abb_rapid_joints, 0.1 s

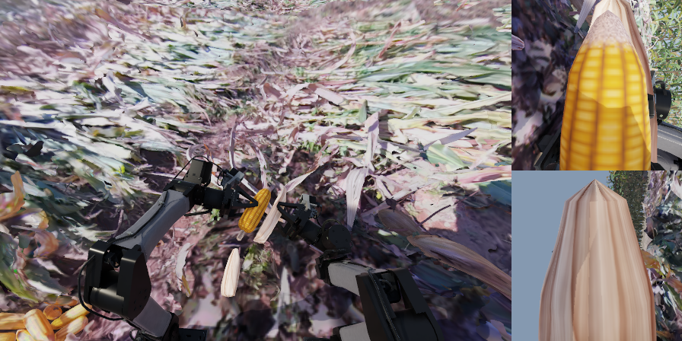R joints 13 82 24 77 -48 105, 306 -50 438, 46 86 23, 9 21 -97, 57. L joints -12 89 75 -40 72 -27, 305 24 447, -2 -97 -26, -17 -25 95, 52. Camera -113 -19 1023, 70 5 -71, 6 -100 -1
T_ROB_R: MoveAbsJ [12.6,82.1,24.1,77.5,-47.6,104.6], vmax, fine, tool0;
T_ROB_R: g_MoveTo 57.4;
T_ROB_L: MoveAbsJ [-11.8,89.3,75.3,-39.6,72.4,-27.3], vmax, fine, tool0;
T_ROB_L: g_MoveTo 51.7;

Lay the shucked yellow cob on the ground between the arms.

T_ROB_R: MoveAbsJ [12.5,82.1,24.0,77.0,-47.3,104.4], vmax, fine, tool0;
T_ROB_R: g_MoveTo 50.2;
T_ROB_L: MoveAbsJ [-9.1,92.5,80.1,-50.4,77.4,-19.9], vmax, fine, tool0;
T_ROB_L: g_MoveTo 44.7;
